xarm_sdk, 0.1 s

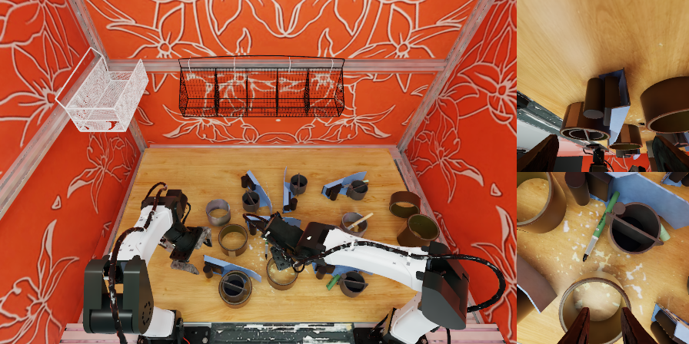R 212 -8 103, 34 15 -93, 41 -91 1, 30. L 203 236 93, -13 -39 -91, 95 -31 0, 88. Camera -126 68 894, 64 0 -77, 0 -100 0
right.set_servo_cartesian([212.2, -8.3, 102.9, 179.7, -22.0, 24.6])
right.set_gripper_position(277)
left.set_servo_cartesian([203.3, 236.4, 92.9, -179.7, 24.1, 71.9])
left.set_gripper_position(806)

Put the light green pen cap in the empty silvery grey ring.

right.set_servo_cartesian([238.6, -13.7, 110.6, 177.5, -28.6, 40.7])
right.set_gripper_position(284)
left.set_servo_cartesian([203.5, 236.2, 92.6, -179.7, 24.1, 72.0])
left.set_gripper_position(815)
